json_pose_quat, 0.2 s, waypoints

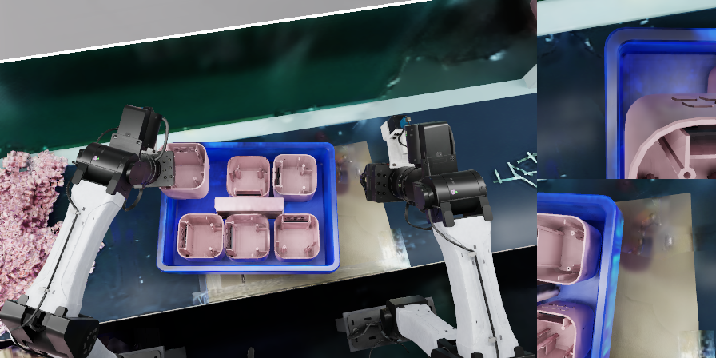R 272 -288 247, 41 16 -90, -6 -98 -20, 59. L 379 134 202, 30 -9 -95, -15 -99 5, 3. Camera 45 -34 1051, 31 -5 -95, -17 -99 0
{"right": {"position": [0.272, -0.288, 0.247], "rotation": [0.093, -0.973, 0.049, -0.206], "gripper": 0.059}, "left": {"position": [0.379, 0.134, 0.202], "rotation": [0.035, 0.984, -0.072, 0.156], "gripper": 0.003}}

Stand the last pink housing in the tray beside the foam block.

{"right": {"position": [0.277, -0.288, 0.257], "rotation": [0.116, -0.972, 0.027, -0.205], "gripper": 0.060}, "left": {"position": [0.392, 0.121, 0.203], "rotation": [0.043, 0.982, -0.075, 0.166], "gripper": 0.000}}
